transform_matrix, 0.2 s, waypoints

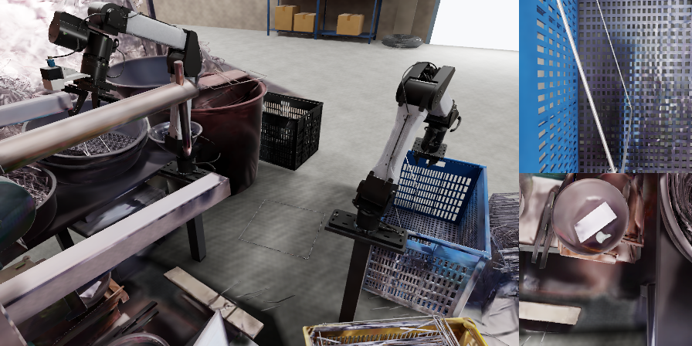R 278 -359 716, 48 -1 -88, -2 -100 0, 95. L -450 414 422, -38 -5 -92, 3 100 -7, 34. Camera 744 374 1013, -75 -40 -52, -47 88 0
right matrix: 0.876 -0.023 0.482 0.278 -0.020 -1.000 -0.012 -0.359 0.482 0.000 -0.876 0.716; gripper: 0.095
left matrix: -0.925 0.028 -0.379 -0.450 0.052 0.997 -0.053 0.414 0.377 -0.069 -0.924 0.422; gripper: 0.034

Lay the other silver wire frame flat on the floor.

right matrix: 0.876 -0.023 0.482 0.278 -0.020 -1.000 -0.011 -0.359 0.482 0.000 -0.876 0.716
left matrix: -0.903 -0.122 -0.411 -0.495 -0.089 0.991 -0.099 0.399 0.420 -0.053 -0.906 0.417; gripper: 0.035
